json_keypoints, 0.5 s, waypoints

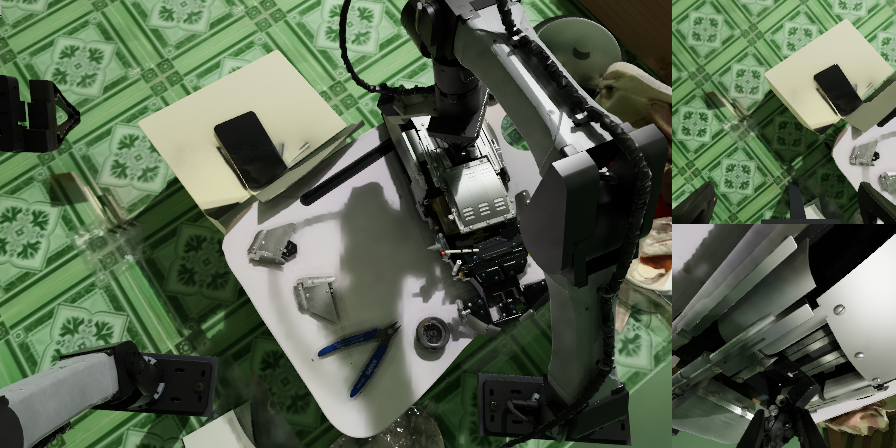R 376 -153 93, -12 -25 -96, 96 -26 -6, 24. L 274 345 310, 45 -1 -89, 0 -100 1, 93. Camera 52 0 746, 27 4 -96, 6 -100 -2
{"right": {"points": [391.0, -123.6, 208.5, 355.3, -147.6, 94.4, 397.4, -158.9, 91.9]}, "left": {"points": [219.5, 346.0, 417.0, 273.9, 288.0, 310.8, 274.0, 401.2, 309.4]}}

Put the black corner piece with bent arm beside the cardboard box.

{"right": {"points": [320.4, -62.6, 204.6, 298.9, -73.7, 85.4, 337.2, -80.9, 85.6]}, "left": {"points": [219.4, 346.0, 417.1, 273.9, 288.0, 310.9, 273.9, 401.2, 309.5]}}
